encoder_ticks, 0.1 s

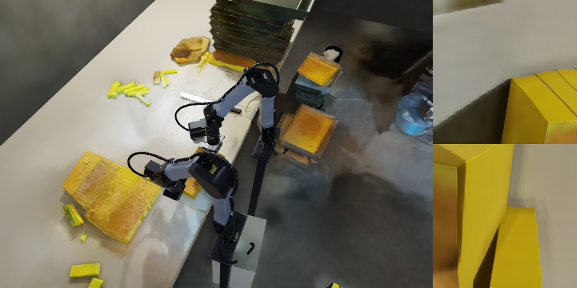R joints 36 97 52 -47 -5 41, 202 -84 23, -7 5 -100, -9 -99 -5, 10. L joints -10 94 50 -42 19 -8, 258 153 33, 0 -32 -95, -3 -95 32, 0. Camera -130 682 1187, 24 -56 -79, -92 -39 0
2460,3150,2640,1516,1990,2515,10,1940,3121,2613,1570,2260,1953,0

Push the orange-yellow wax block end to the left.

2539,3223,2751,1587,1960,2601,10,2052,3127,2610,1517,2273,2112,0
